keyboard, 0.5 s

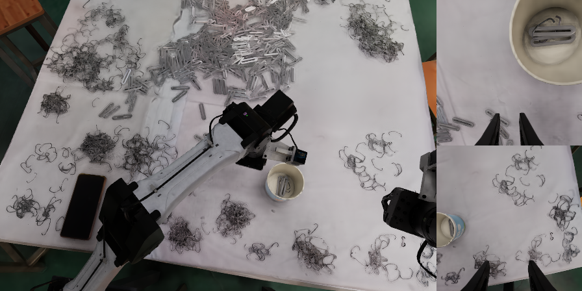R 356 541 84, 13 92 38, 94 0 -33, 45. L 109 674 235, 23 96 13, -29 20 -94, 23. Camera 761, 1 93 35, 100 -1 0

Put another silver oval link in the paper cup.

R> x1 L> a86 f33 w66 k6 q10 j2
